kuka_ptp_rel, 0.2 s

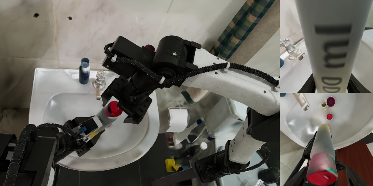R joints 53 112 110 -75 -9 104, 232 41 176, 0 28 -96, -77 -61 -18, 66. L joints -22 106 12 75 45 24, 247 80 50, 35 -90 -25, -94 -32 -15, 49. Camera 46 194 701, 36 -38 -85, -35 -90 26

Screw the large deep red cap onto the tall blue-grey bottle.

R: PTP_REL {A1 -0.30, A2 -0.23, A3 2.10, A4 -2.85, A5 0.14, A6 0.05}
R: GRIP(66.6)
L: PTP_REL {A1 -0.26, A2 -0.16, A3 -0.06, A4 -0.26, A5 -0.34, A6 -0.07}
L: GRIP(7.4)
